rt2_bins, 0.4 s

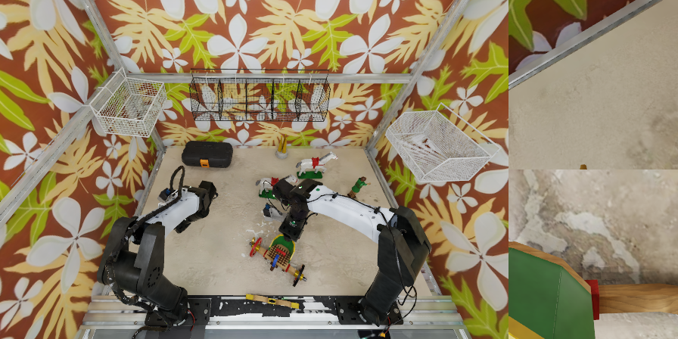R 211 -58 83, -22 14 -97, 81 -52 -26, 4. L 270 370 91, 8 73 -68, 86 -40 -33, 19. Camera -50 65 799, 63 0 -78, 0 -100 0

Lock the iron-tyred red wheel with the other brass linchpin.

0 123 130 155 109 108 118 255 99 114 146 124 189 51 255
